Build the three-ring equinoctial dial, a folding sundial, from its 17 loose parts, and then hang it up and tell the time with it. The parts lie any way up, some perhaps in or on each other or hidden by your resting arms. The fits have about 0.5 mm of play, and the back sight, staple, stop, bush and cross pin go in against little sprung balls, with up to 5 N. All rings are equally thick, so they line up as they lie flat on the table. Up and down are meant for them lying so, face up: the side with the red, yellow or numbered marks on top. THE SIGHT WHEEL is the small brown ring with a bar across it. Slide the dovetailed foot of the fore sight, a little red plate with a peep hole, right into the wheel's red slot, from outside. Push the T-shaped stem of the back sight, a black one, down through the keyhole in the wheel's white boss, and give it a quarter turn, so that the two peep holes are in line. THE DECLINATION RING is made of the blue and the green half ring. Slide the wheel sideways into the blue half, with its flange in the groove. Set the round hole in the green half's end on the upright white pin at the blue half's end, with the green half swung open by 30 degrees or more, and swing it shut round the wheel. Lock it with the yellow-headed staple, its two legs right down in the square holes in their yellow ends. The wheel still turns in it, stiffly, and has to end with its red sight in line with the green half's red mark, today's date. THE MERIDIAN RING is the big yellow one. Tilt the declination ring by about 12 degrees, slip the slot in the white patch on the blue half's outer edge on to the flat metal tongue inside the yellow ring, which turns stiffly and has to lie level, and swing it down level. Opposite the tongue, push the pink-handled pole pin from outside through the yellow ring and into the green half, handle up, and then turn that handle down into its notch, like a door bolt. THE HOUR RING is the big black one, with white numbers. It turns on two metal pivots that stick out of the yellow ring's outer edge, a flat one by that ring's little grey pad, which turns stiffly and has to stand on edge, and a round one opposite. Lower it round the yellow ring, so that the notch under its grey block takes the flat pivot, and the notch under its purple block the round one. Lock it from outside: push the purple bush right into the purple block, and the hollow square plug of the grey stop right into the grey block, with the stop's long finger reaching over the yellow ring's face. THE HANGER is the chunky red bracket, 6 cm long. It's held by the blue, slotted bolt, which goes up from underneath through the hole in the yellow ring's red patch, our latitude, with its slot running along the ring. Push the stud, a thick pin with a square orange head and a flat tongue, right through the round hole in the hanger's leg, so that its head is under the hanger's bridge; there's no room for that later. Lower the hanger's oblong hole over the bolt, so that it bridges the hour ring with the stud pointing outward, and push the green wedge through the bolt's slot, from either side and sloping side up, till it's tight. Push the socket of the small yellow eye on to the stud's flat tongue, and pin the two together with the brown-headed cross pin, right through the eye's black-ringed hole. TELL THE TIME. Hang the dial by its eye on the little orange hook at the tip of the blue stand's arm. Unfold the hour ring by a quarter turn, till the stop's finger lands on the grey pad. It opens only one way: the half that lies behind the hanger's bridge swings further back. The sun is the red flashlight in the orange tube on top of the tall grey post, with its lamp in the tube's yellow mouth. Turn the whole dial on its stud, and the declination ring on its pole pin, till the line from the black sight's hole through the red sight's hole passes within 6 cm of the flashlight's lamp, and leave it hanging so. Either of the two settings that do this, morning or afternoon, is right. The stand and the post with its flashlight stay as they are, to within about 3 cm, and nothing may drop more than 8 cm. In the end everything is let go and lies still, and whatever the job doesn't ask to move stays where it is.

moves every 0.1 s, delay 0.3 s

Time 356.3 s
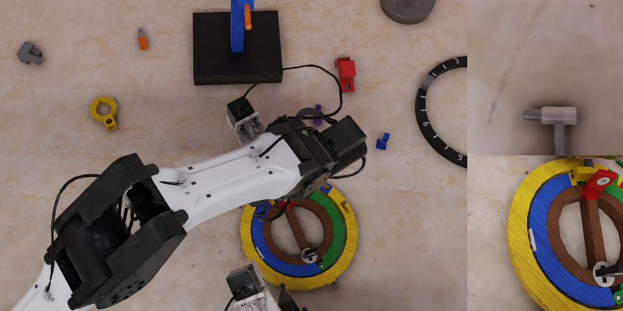C567 R514696279499566575589467530031 L509710330474588540586502551025

L510455487502498497500
L508457488502498497500
L501468492
L497476496
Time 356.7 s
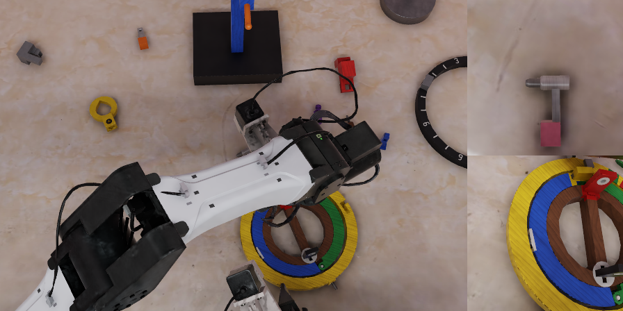C567 R514696279499566575589467530031 L512704327474588540587503550025

L496481499
L497482500502499497500
L499482501502499497500
L499483501502499497500
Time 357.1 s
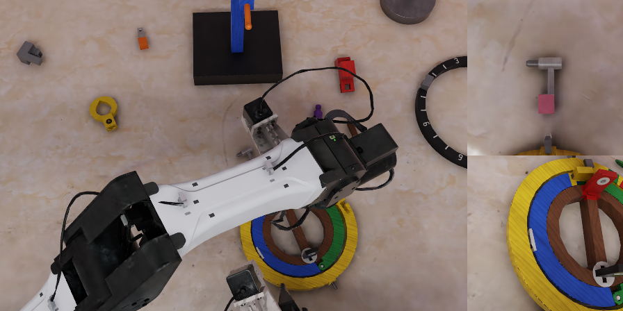C567 R514696279499566575589467530031 L514699324474588539587504550025

L499489501
L499496501
hold
hold
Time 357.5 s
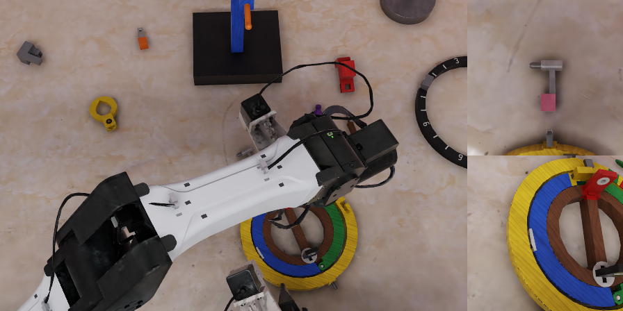C567 R514696279499566575589467530031 L514695324475588540586501551025

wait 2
L499502501498505502500
L499502502496509504500
L499502502493515506500
L499502502492520508500
L499503502490523509500
